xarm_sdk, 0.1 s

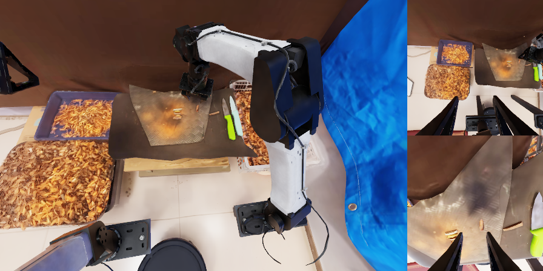R 417 -47 56, 6 3 -100, -33 -94 -5, 41. L 280 273 327, 49 -1 -87, -1 -100 1, 61. Camera 60 8 549, 39 -12 -91, -14 -99 7
right.set_servo_cartesian([416.8, -47.1, 55.5, -177.1, -2.7, -19.4])
right.set_gripper_position(367)
left.set_servo_cartesian([279.6, 272.6, 326.6, 179.4, -29.5, -0.3])
left.set_gripper_position(551)

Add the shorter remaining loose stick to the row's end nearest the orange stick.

right.set_servo_cartesian([415.6, -47.9, 54.0, -177.5, -2.3, -19.3])
right.set_gripper_position(357)
left.set_servo_cartesian([279.7, 272.7, 326.3, 179.5, -29.4, -0.9])
left.set_gripper_position(559)
